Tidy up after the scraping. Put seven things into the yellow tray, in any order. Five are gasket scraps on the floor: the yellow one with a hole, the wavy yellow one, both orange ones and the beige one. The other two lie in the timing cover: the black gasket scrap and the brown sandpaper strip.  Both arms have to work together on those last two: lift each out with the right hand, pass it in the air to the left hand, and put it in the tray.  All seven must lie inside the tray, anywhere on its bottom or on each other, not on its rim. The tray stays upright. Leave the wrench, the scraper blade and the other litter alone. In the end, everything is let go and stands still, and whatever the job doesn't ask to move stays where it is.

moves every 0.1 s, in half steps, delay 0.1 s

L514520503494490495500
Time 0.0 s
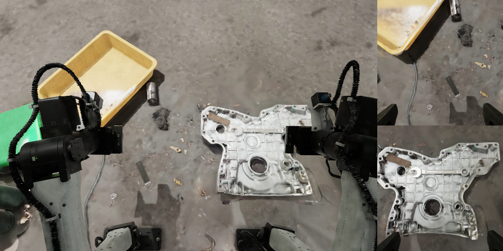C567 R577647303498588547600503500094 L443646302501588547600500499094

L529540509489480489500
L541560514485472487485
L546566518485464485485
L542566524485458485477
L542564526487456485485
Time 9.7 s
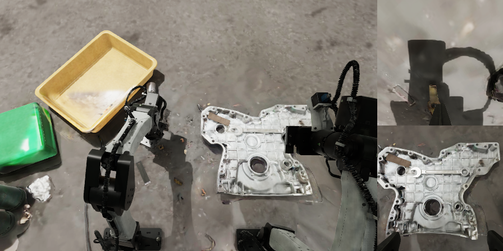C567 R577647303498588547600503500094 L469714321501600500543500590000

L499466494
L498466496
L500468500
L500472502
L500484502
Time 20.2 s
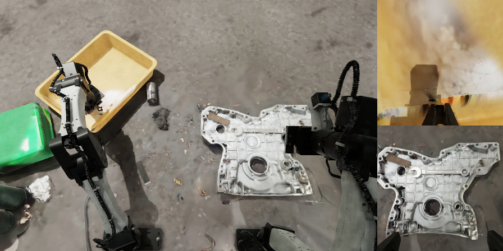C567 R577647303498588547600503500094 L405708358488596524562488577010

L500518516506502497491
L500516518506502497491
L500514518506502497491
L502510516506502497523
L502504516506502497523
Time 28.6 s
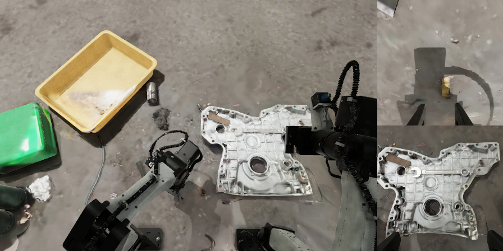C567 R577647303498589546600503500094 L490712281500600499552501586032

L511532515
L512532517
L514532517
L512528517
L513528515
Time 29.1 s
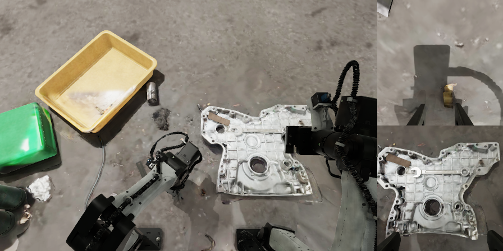C567 R577647303498589546600503500094 L490716281499600498552503586032

L511528515
L509530513
L509524513
L509518513
L511514513
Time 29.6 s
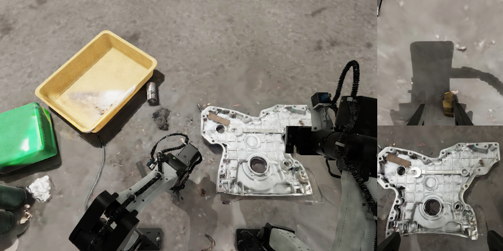C567 R577647303498589546600503500094 L490719281499600498552502586032

L509514513
L509514511
L507514511
L507512509
L505506507
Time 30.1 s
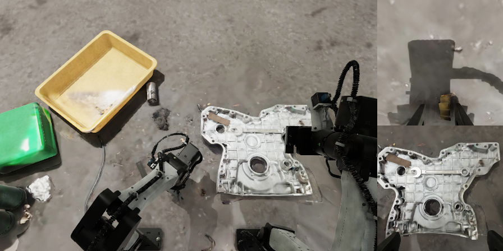C567 R577647303498589546600503500094 L491720282499600498552502586032

L504504504
L504504504
L504504504
L504504504
L504504504
L504504504
L504504504
L504504504
L504504504
L504504504
L504506504
L504510504
L503510506
L504510504
L502510502502502500468
L502510502500502500468
L496508496498502502488
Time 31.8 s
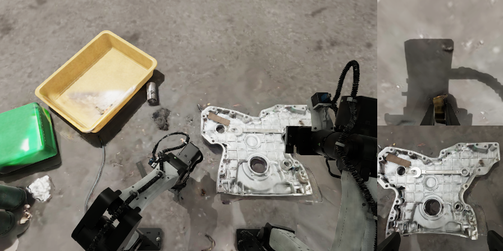C567 R577647303498589546600503500094 L492720283501600500552499586013

L496508496498500502489
L496508496498500502489
L496508496
L496460496
L496414496
L496414496
L498430498
L489464485
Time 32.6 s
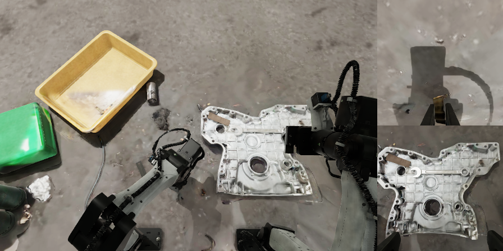C567 R577647303498589546600503500094 L493713284502600502552498586012

L486482483493500505490
L491482489
L495482493
L498482496
L500484500
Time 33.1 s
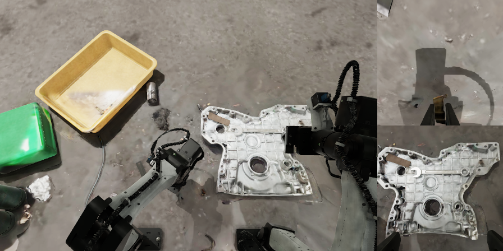C567 R577647303498589546600503500094 L491711282499600498552502586012

L502488502
L502494502
hold
hold
hold
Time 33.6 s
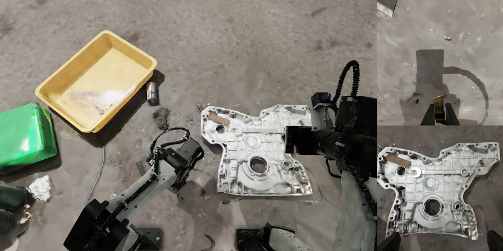C567 R577647303498589546600503500094 L492709282500600499552501586012

L486488517504502500490
L471474533506502501490
L455460550508504501490
L444452559510506503490
L440452557509508507490
L439454552507510509490
L437456552507512509490
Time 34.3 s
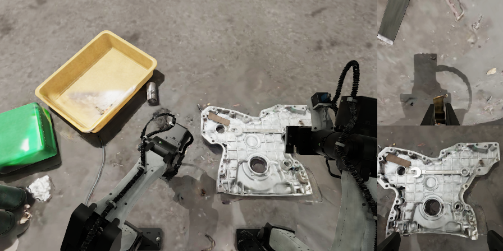C567 R577647303498589546600503500094 L485701292501600504551496586012

L437458552507512509490
L437462552507512509490
L437464554505510509490
L434470558505510509490
L434478560503510510490
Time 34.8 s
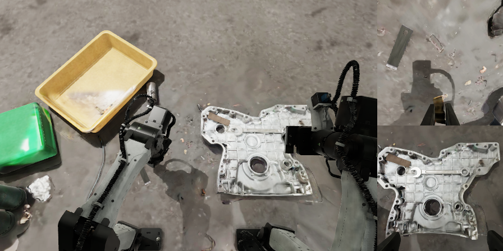C567 R577647303498589546600503500094 L474690303500599512554490584012

L434488560501512510490
L434490562501512510490
L433492566503510510490
L433494568505510509490
L431500570505510509490
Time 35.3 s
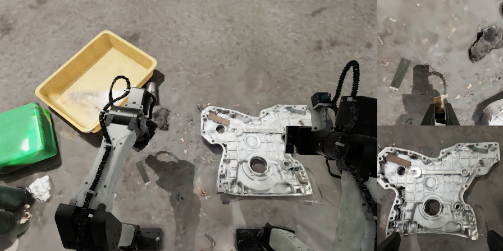C567 R577647303498589546600503500094 L463684315497599517556488582012

L431504572505510509490
L431510574505510509490
L430512576505510509490
L430514578507510509490
L430514582509508507490
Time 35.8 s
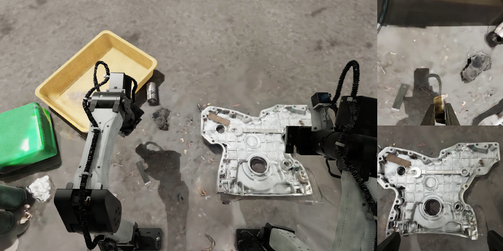C567 R577647303498589546600503500094 L451682327495598520559487580012

L430516582509508507490
L430516586511508507490
L429518588511508507490
L429520590514508505490
L429522592514508505490
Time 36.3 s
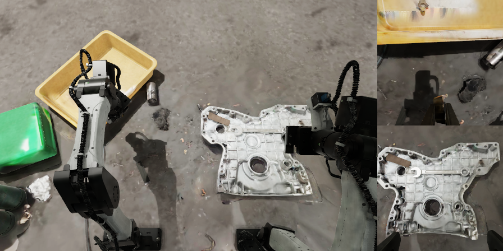C567 R577647303498589546600503500094 L439682338492597523562487578012

L429526592514508505490
L431532592514510505490
L431536592516510504490
L431546588516508504490
L433552588516508504490
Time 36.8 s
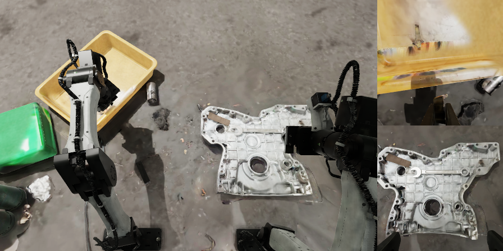C567 R577647303498589546600503500094 L427685351490596527564486575012

L438564586518508504490
L442572585518508504490
L446580577518508504490
L451580574518508504490
L462562565518506502490
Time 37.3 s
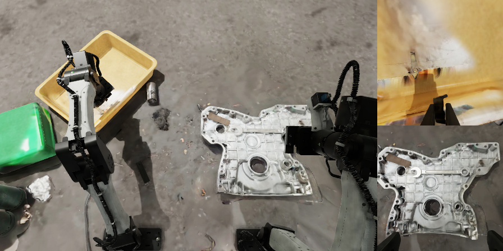C567 R577647303498589546600503500094 L418696360488595530567485573012

L469560555516504502490
L471560547514504499490
L474564542510504499490
L475570534508502499490
L477564528506502499490
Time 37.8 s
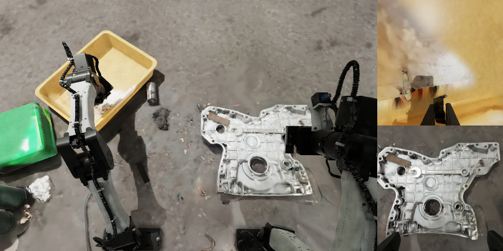C567 R577647303498589546600503500094 L415701365487593534568483571012

L479558526506502499490
L479554526506502499490
L480558524506502499490
L480558522506502499490
L480558520506502499490
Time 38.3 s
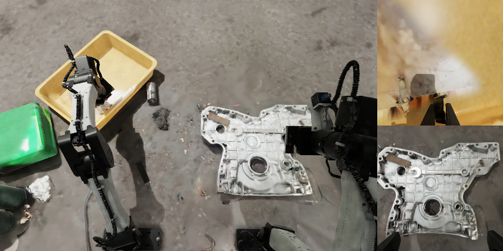C567 R577647303498589546600503500094 L414706367487593534568483571012

L480558520506502499490
L482554518506502497524
L484550519504502496524
L484546517504502496519
L484544517
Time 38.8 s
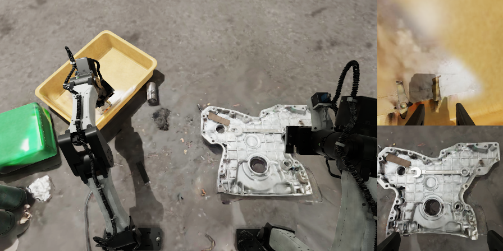C567 R577647303498589546600503500094 L414708367488593535568483571035

L484540519506502499500
L482538518506500499500
L485534515
L491524511
L497508510
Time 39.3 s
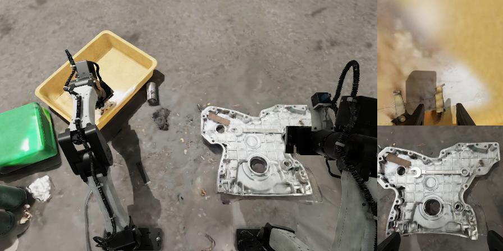C567 R577647303498589546600503500094 L412713368489593535568482571035

L501494510
L501494506
L502496502
L502496500
L502498498
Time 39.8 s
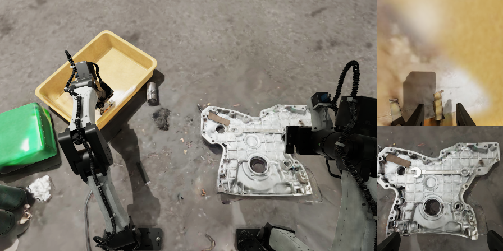C567 R577647303498589546600503500094 L411714369488592537568480571035

L502498498
L502498498
L502496498
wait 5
L502472496
L505444494
L513408485
L522378478
L538370461500502500500
L551358455502506500500
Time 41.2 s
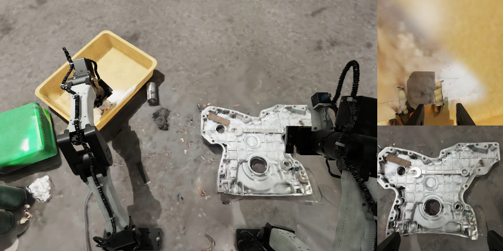C567 R577647303498589546600503500094 L412707367489593534568482571035

L559366451502510500500
L561384448498512500500
L566414440494512497500
L569438432490514497500
L573454425490516497500
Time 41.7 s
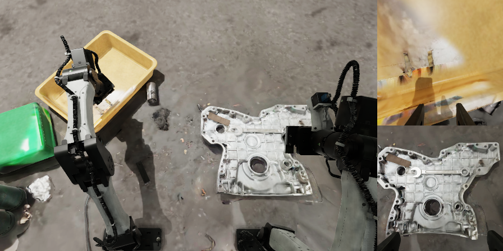C567 R577647303498589546600503500094 L422689359492594534572482567035

L576462423492516497500
L575468427494516495500
L575470431496516496500
L573478433496516496500
L573484433496516496500
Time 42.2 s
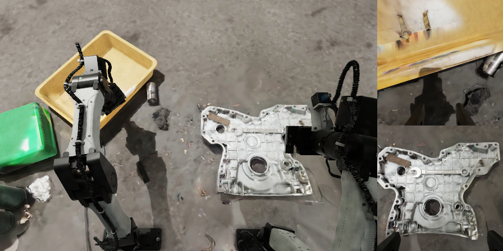C567 R577647303498589546600503500094 L435687346496596527577486562035

L572488437498516496500
L570490438501516494500
L570490442501514494500
L569490446503514494500
L569490450505514494500
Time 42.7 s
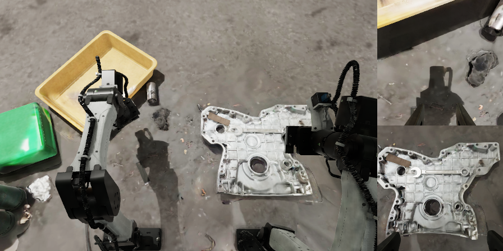C567 R577647303498589546600503500094 L449689331502598520583488554035

L569494446505512492500
L569494446505512492500
L569494448505510492500
L569494448503510492500
L569496448503510490500
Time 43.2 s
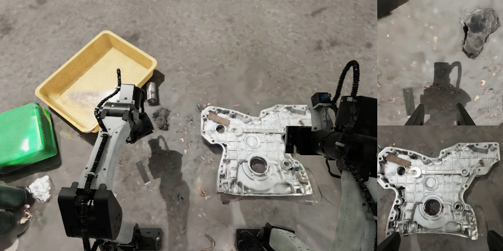C567 R577647303498589546600503500094 L462691319506599516588488545035

L567498446503510490500
L568500444501508490500
L570498444501508490500
L570500444501508490500
L570502442501508490500
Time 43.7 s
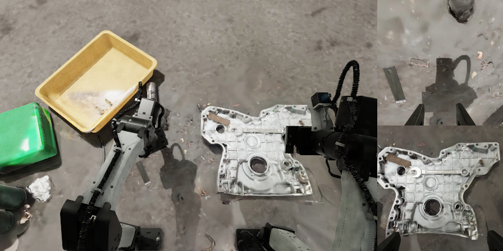C567 R577647303498589546600503500094 L473694309510599512592486537035

L568502442501508488500
L568502442501508488500
L568502442501508488500
L568502442501506488500
L568502442501506488500
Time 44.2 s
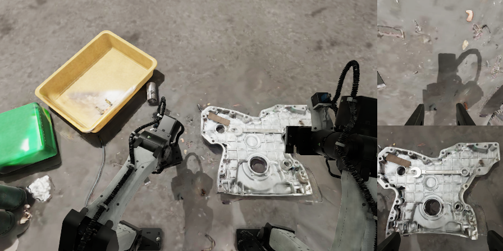C567 R577647303498589546600503500094 L486697296514599508595484528035

L568504444499506486500
L568504444499506486500
L568508444499506486500
L568510442499506486500
L568516444501502488500
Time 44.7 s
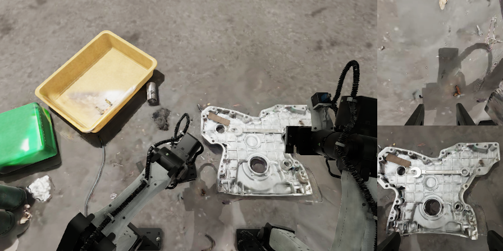C567 R577647303498589546600503500094 L500700283519598503596480519035

L563518452501498488500
L545512468503494490500
L536516481503492492500
L530520485503492492500
L528524485503494494500
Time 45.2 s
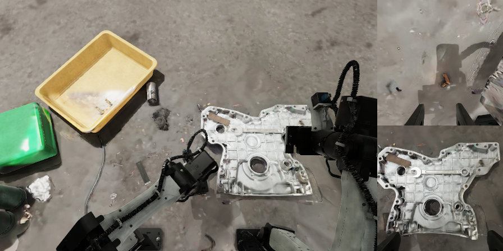C567 R577647303498589546600503500094 L509705274523597502596477516035

L523524486502494498500
L519518494502494498500
L512518497
L506520497
L506522497
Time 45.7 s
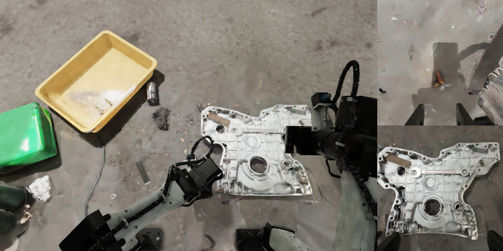C567 R577647303498589546600503500094 L513708272525597502595475517035

L506524497
L506524497
L504520498
L504514500
L502508502
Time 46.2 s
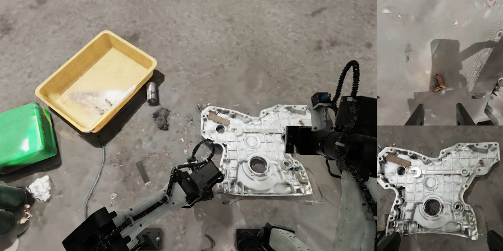C567 R577647303498589546600503500094 L514712271525597502595475517035

L500506500
L498506500
L498506500
L498504500
hold
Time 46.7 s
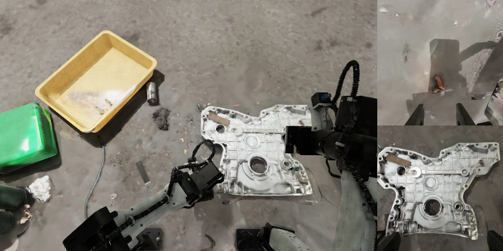C567 R577647303498589546600503500094 L514712270525597502595475518035

L498502502
hold
hold
hold
hold
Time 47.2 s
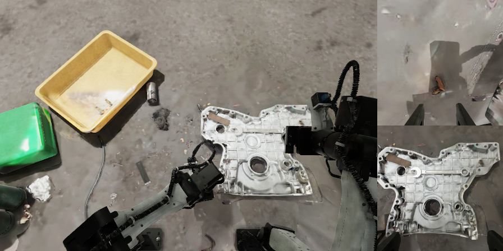C567 R577647303498589546600503500094 L514712271525597503595475518035

L502512500499500506500
L504520500497500510500
L508522501497500510500
L512512505
L517504512
L519502514504500496500
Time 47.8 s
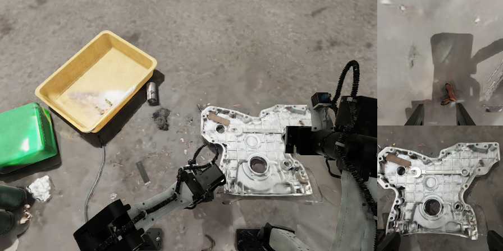C567 R577647303498589546600503500094 L513718269518598500597482519035

L517504512
L511502509
L510502505
L508502505
L508502505
L508502505
L508502505
L508502505
L508502505
L508502505
L508502505
L508502505
L508502505
L508502505
L508502505
L508502505
L508510505
L508520505
L508520505
L508520505
L508518505502500496465
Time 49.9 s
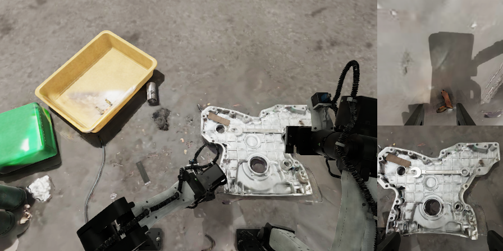C567 R577647303498589546600503500094 L514719270518598501596482519035

L508518505502502496465
L504510500500502498484
L504510500500502498484
L504510500500502498484
L504462500
L504414500
L504416500
